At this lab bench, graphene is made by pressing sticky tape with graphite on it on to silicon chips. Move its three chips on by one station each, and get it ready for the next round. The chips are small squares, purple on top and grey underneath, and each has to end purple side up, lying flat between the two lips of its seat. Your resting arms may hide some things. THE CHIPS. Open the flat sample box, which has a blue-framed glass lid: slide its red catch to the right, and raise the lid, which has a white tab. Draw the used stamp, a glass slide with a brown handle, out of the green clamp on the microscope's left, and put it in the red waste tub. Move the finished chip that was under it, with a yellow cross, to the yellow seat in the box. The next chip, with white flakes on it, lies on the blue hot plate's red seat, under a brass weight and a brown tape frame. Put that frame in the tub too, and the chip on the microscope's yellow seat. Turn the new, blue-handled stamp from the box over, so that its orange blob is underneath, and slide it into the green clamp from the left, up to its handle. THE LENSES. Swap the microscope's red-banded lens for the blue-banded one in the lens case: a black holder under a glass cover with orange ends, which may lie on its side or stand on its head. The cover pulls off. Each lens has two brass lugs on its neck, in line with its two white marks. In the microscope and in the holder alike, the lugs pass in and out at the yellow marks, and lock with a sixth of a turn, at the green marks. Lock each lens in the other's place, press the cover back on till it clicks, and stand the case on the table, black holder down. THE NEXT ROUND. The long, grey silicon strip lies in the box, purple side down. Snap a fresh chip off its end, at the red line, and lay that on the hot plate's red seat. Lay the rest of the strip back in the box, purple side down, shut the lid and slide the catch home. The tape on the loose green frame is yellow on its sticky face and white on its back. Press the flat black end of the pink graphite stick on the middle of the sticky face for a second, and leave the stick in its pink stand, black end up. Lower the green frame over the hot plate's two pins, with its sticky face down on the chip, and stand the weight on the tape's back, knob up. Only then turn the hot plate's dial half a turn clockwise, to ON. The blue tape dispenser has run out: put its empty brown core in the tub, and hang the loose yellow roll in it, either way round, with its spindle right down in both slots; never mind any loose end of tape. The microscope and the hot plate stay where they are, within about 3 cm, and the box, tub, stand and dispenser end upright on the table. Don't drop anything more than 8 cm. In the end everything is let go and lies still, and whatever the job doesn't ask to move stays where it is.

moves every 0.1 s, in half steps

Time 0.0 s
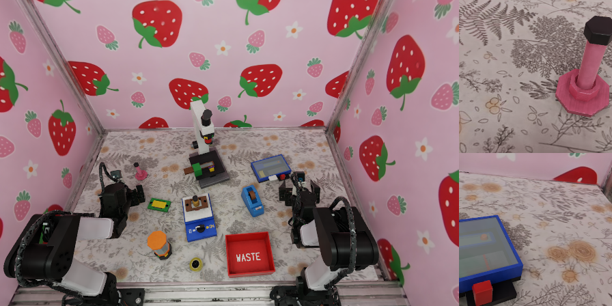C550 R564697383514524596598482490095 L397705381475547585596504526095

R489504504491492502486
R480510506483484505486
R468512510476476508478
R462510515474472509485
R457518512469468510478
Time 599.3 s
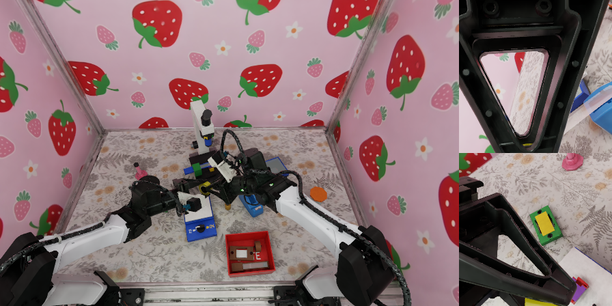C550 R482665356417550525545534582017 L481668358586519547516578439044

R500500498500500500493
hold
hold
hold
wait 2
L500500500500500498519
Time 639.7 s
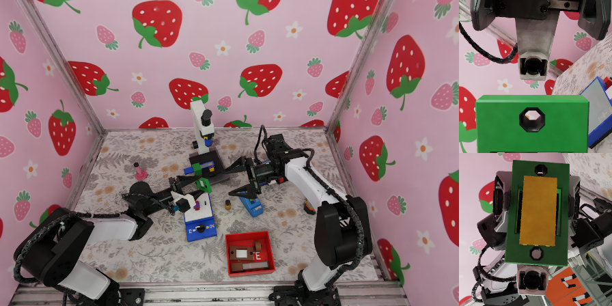C550 R496659356404522483527585456076 L476668364589496545529581449046

R500500498495496505500 L432504536460464494490
R500498502495496505500 L432514536456464496490
R499498504495498505500 L432522534452464495490
R499498506495498507500 L432524534452464495490
R501500504495498507500 L432522534454464495490
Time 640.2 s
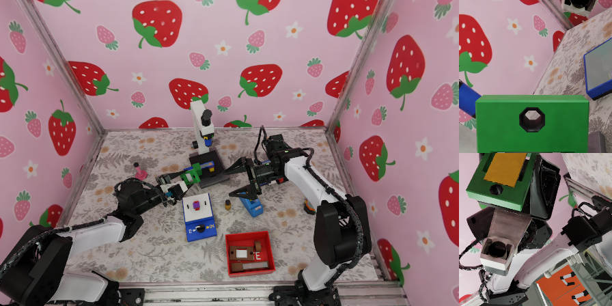C550 R496659355404522482528585456076 L464671370577508563543566439046

R501500504495498507500 L432518534454464493490
R499500504495498505500 L434508536457462492490
R499500504495498505500 L434500536461462492490
R499500504495498505500 L434498536461462492490
R499500506495498505500 L432500536461462492490
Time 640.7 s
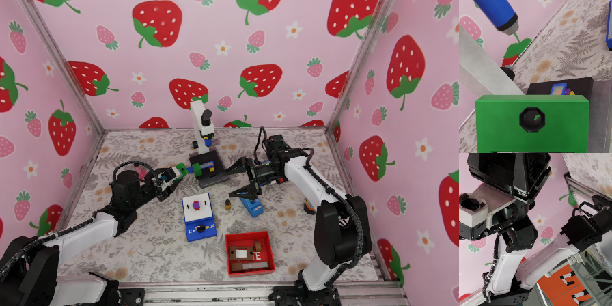C550 R496659355404522482528585456076 L452675378560527575559549436046

R499500506495498505500 L434502534461464492490
R499500506495498505500 L435502530461464492490
R499498506495498505500 L433502530461464492490
R499498506495498505500 L433506530461462492490
R501498506497498506500 L433512530459462492490
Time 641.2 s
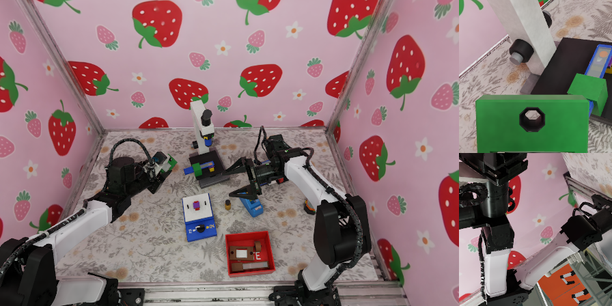C550 R496659355404522481528585456076 L440675385543544579574533442046

R501500506497500506500 L436520528457462492490
R499500506495500505500 L434520526456462494490
R499500506495498505500 L434518526456462494490
R499500504495498505500 L434516524459462492490
R501500504495498505500 L435516522459462492490
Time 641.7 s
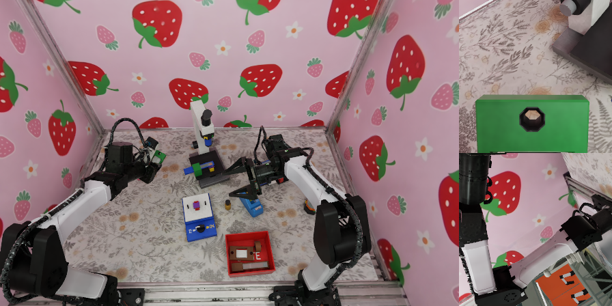C550 R496659355404522481528585456076 L429679392526563573587518454046

R499500506495500505500 L435518520459462492490
R499500506495500505500 L435516520458462494490
R499500506495500505500 L435516518458462494490
R501500504495498505500 L434516516456462494490
R499500504495498505500 L434518514456462494490
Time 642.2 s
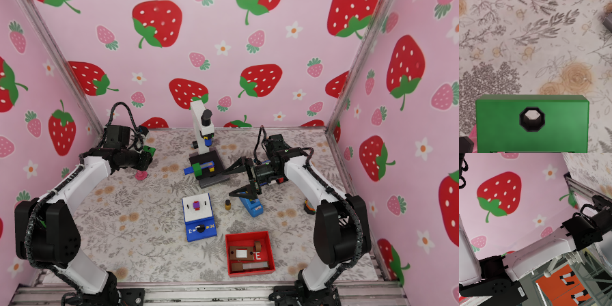C550 R496659355404522482528585456076 L417681399512579560596507471046

R499500504495498505500 L435520512456462494490
R499500506495498505500 L435520508456460494490
R501500506495500505500 L436520504454460493490
R499500506495500505500 L441524501454460493490
R499500506495500505500 L444528495454462493490
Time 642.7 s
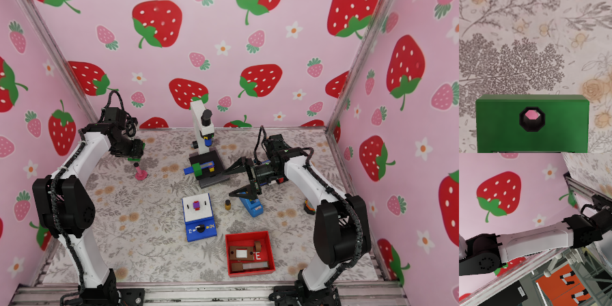C550 R496659355404522482528585456076 L406683407502591542600501493046

R499500504495498505500 L463526483464472495490
R501500504495498505500 L474530475474482495490
R501500504495498505500 L483530472484490497490
R499500504495498505500 L485526483490492498490
R499500506495500505500 L486530487492494498490
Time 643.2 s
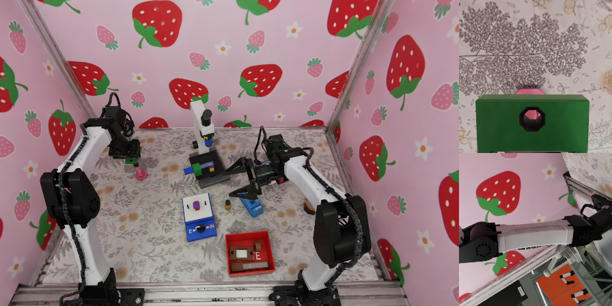C550 R496659355404522481528585456076 L403688406500595531600500501046

R499500506495500505500 L489530492496494497490
R499500506495500505500 L491530494496494497490
R499500504495498505500 L491528496
R501500504495498505500 L489520502
R501500504495498505500 L490520500
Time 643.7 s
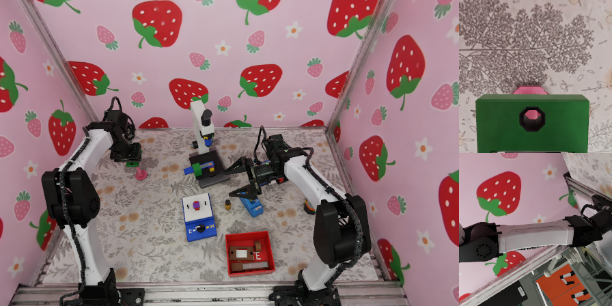C550 R496659355404522481528585456076 L403692405500596529600499502046

R499500504495500505500 L490518498
R499500506495500505500 L490514498
R499500506495500505500 L490508498
R501500504495498505500 L490508498
R502500502495498505500 L491508496
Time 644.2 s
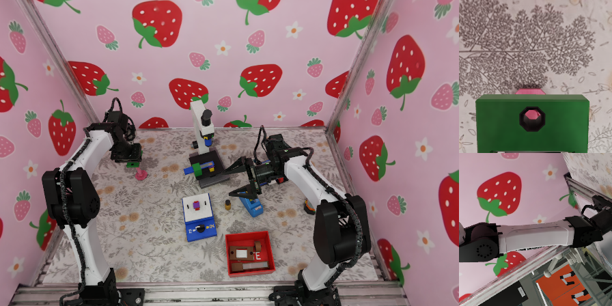C550 R496659355404522482528585456076 L403693405500595530600499502046

R502500502495498505500 L491508496
R499500504495498505500 L491508496
R499500504495498505500 L491508496
R499500506495500505500 L491508496
R499500506495500505500 L491508496
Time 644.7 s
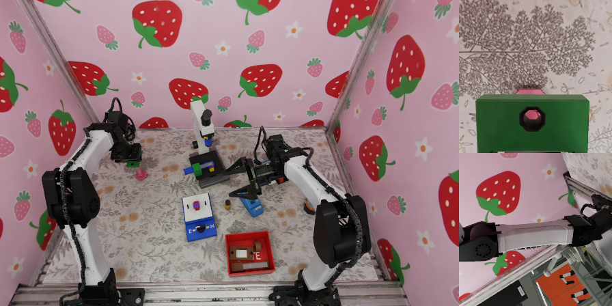C550 R496659355404522481528585456076 L403693405500595530600499502046

R499500506495500505500 L491508496
R499500504495498505500 L491508496
R501500504495498505500 L497506495
R501500504495498505500 L500504498
R499500504495500505500 L502504498
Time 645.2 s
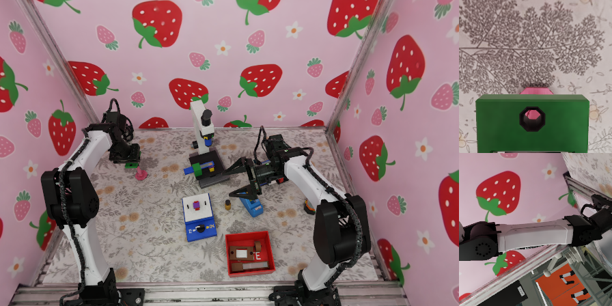C550 R496659355404522481528585456076 L401693405500596529600499504046

R499500506495500505500
R499500506495500505500
R501500504495500505500
R500500502495498505500
R500500502495498505500
R500502502495498505500
R501502504495498505500
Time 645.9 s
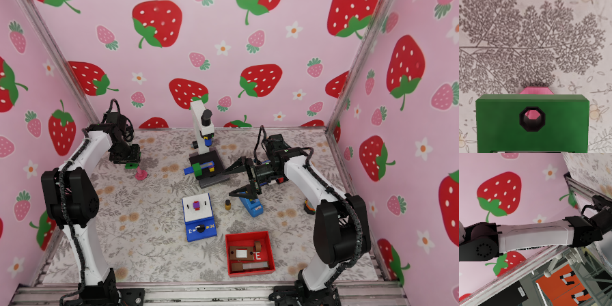C550 R496659355404522482528585456076 L401694405500596529600499504046

R501500504495500505500
R501500504495500505500
R499500504495498505500
R500500502495498505500
R500500502495498505500
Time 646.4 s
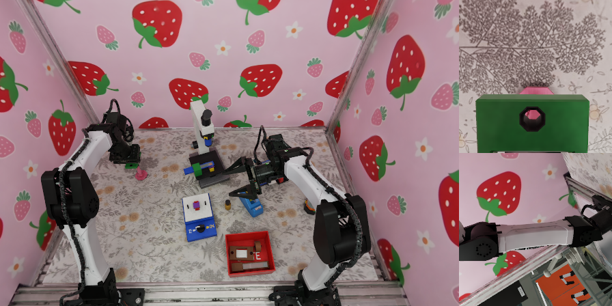C550 R496659355404522481528585456076 L401694405500596529600499504046

R499500504495500505500
R499500504495500505500
R501500504495500505500 L500506500
R502502502495498505500 L500514500
R502502502495498505500 L500512500
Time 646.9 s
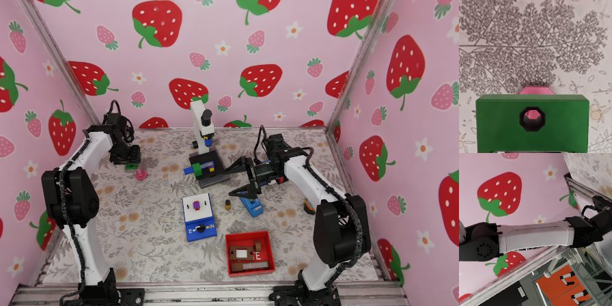C550 R496659355404522482528586456076 L401696404500596528600499504046

R500500500495498505500 L500512502
R500500502495498505500 L501510504
R499500504495498505500 L499510504
R501500504495500505500 L500508502
R501500504495500505500 L499506504
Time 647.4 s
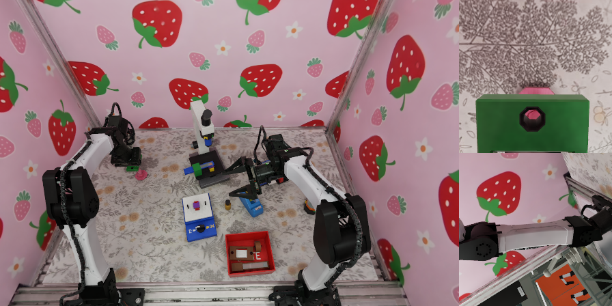C550 R496659355404522481528586456076 L401698404500596528600499504046

R499500504495500505500 L499508504
R500500502495498505500 L499510504
R500502502495498505500 L499506504
R502502502495498505500 L500506500
R502500502495498505500 L501506496
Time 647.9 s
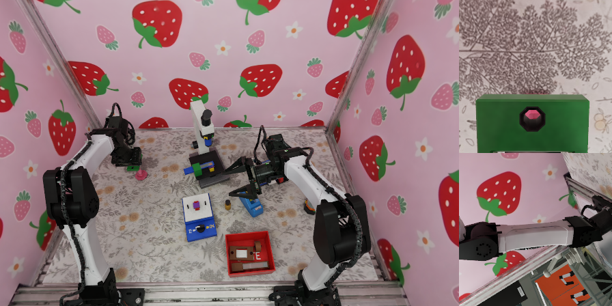C550 R496659355404522481528586457076 L401699405500595530600499504046

R500500502495500505500 L501506496
R499500504495500505500 L501506496
R499500504495500505500 L501506496
R502502502495498505500 L501506496
R502502500493498505500 L501506496
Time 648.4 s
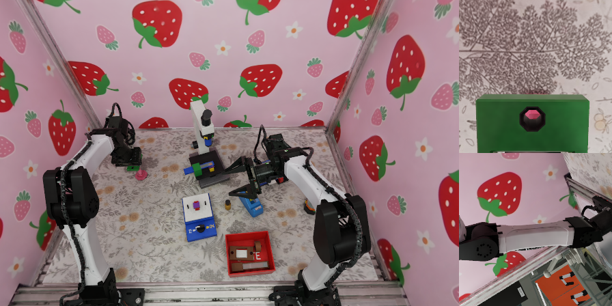C550 R496659355404522482528586457076 L401699405500595530600499504046

R500502500493498505500 L501506496
R500500502495498505500 L501506496
R499500504495498505500 L501506496
R501500504495500505500 L501506496
R499500504495500505500 L501506496
R499500504495500505500 L501506496
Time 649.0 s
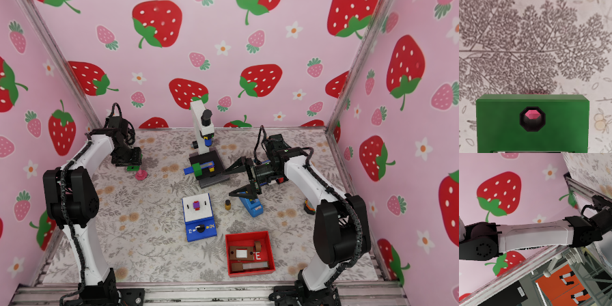C550 R496659355404522482528586456076 L401699405500595530600499504046

R499500504495500505500 L501506496
R502502502495498505500 L501506496
R502502500495498505500 L501506496
R502502500493498505500 L501506496
R500500502495498505500 L501506496
